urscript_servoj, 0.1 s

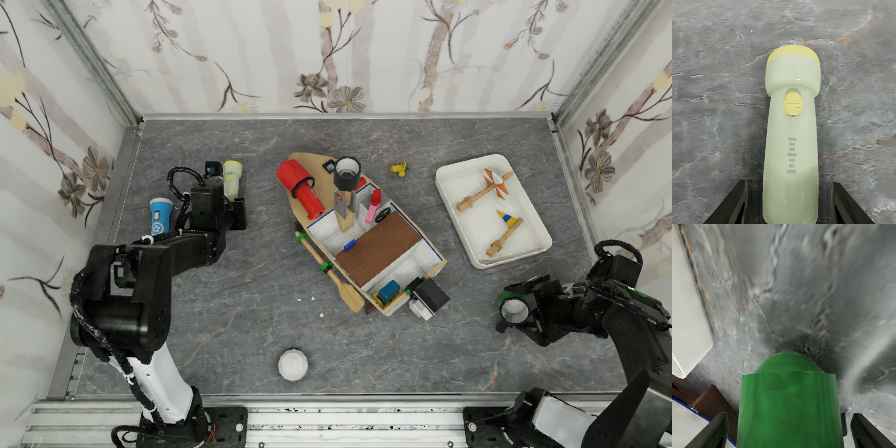R joints -30 74 38 -45 -30 38, 217 -331 47, 32 39 -86, -83 -31 -45, 78. L joints -4 112 53 18 -4 -4, 474 290 24, 74 1 -67, 1 -100 -1, 59. Camera 2 36 858, 45 0 -89, 0 -100 0
servoj([-0.5189, 1.2839, 0.6629, -0.7834, -0.5202, 0.6607]) # right
rq_move(60) # right
servoj([-0.0696, 1.9471, 0.9249, 0.3065, -0.0644, -0.0766]) # left
rq_move(106) # left

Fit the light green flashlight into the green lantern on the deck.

rq_move(159) # right
servoj([-0.0710, 1.9487, 0.9303, 0.2960, -0.0684, -0.0721]) # left
rq_move(205) # left
